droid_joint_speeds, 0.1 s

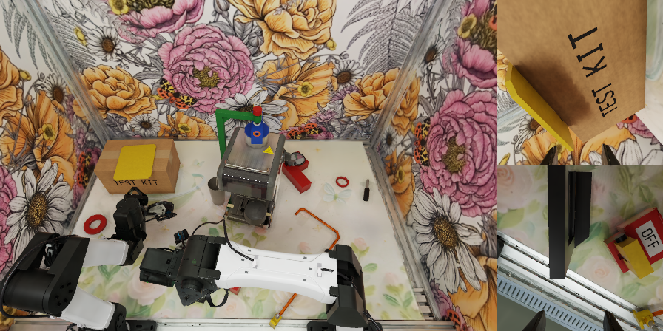R joints 83 106 104 -80 10 52, 80 65 198, 20 12 -97, 48 -88 -1, 44. L joints -7 89 21 49 -28 108, 379 331 125, 90 35 -26, -38 32 -87, 35. Camera -124 -52 883, 64 1 -77, 1 -100 -1

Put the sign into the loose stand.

[-0.04, 0.04, -0.20, 0.27, 0.00, -0.02, 0.55, 0.01, 0.20, -0.04, 0.32, 0.03, 0.03, 0.64]
